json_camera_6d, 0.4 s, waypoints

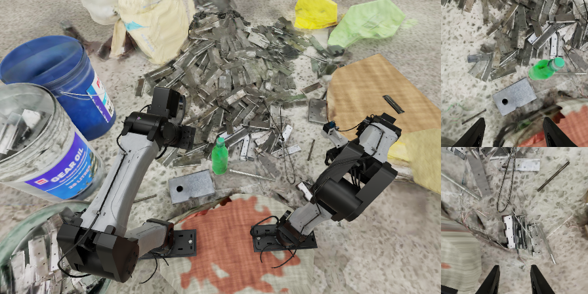R 393 48 797, -10 32 94, 92 -33 21, 35. L -125 -30 714, 11 5 99, 98 18 -11, 67. Camera 959, 0 -51 -86
{"right": {"position": [0.393, 0.048, 0.797], "rotation": [-0.374, -0.889, 0.265, 0.922, -0.326, 0.207], "gripper": 0.035}, "left": {"position": [-0.125, -0.030, 0.714], "rotation": [0.185, -0.982, 0.027, 0.977, 0.180, -0.113], "gripper": 0.067}}

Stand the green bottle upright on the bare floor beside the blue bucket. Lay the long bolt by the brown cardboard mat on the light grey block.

{"right": {"position": [0.487, 0.138, 0.894], "rotation": [-0.629, -0.705, 0.326, 0.775, -0.535, 0.338], "gripper": 0.034}, "left": {"position": [-0.047, -0.017, 0.760], "rotation": [0.305, -0.950, -0.062, 0.931, 0.311, -0.189], "gripper": 0.066}}
